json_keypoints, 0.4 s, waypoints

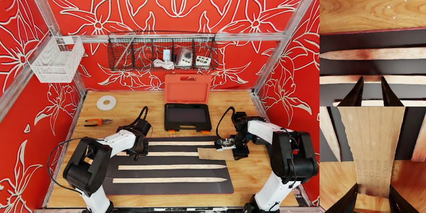R 283 -306 25, -6 -3 -100, 100 -4 -6, 57. L 294 180 20, 20 0 -98, -2 -100 -1, 37. Camera -124 69 875, 65 0 -76, -1 -100 -1
{"right": {"points": [290.4, -301.4, 144.3, 244.4, -303.9, 27.0, 321.5, -307.3, 22.3]}, "left": {"points": [269.9, 179.2, 137.6, 293.2, 151.2, 19.8, 294.2, 208.1, 20.2]}}

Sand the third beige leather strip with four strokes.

{"right": {"points": [288.0, -288.9, 175.6, 249.1, -290.5, 58.0, 310.2, -296.2, 54.0]}, "left": {"points": [266.1, 180.7, 126.9, 287.8, 153.3, 8.7, 289.0, 210.3, 9.4]}}
